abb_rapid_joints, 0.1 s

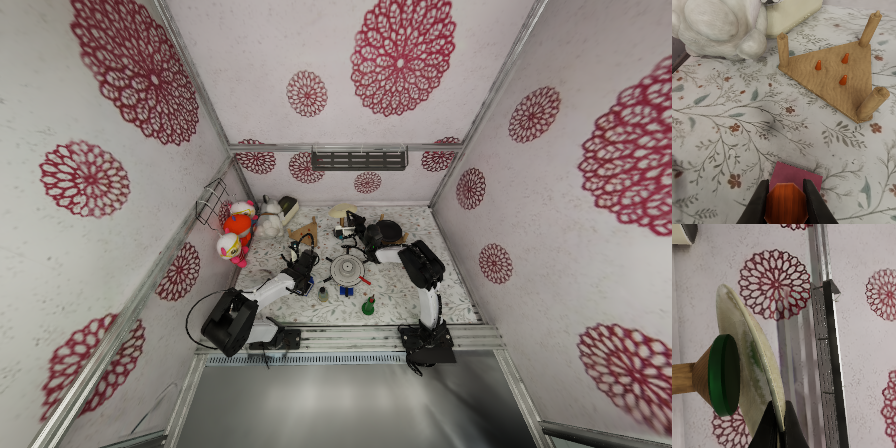R joints 31 120 65 64 1 -90, 495 -8 224, 85 49 17, -15 -8 99, 4. L joints -30 77 33 -6 -40 -32, 320 241 98, 76 30 -58, 33 -94 -7, 24. Camera -129 58 897, 64 0 -77, -1 -100 -1
T_ROB_R: MoveAbsJ [30.5,120.2,64.9,64.0,1.2,-89.8], vmax, fine, tool0;
T_ROB_R: g_MoveTo 4.2;
T_ROB_L: MoveAbsJ [-30.1,77.1,32.8,-5.8,-40.5,-32.4], vmax, fine, tool0;
T_ROB_L: g_MoveTo 23.7;

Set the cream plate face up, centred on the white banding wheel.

T_ROB_R: MoveAbsJ [30.5,120.1,64.0,63.1,1.2,-89.4], vmax, fine, tool0;
T_ROB_R: g_MoveTo 0.0;
T_ROB_L: MoveAbsJ [-30.3,79.6,29.1,5.1,-43.0,-35.1], vmax, fine, tool0;
T_ROB_L: g_MoveTo 12.0;
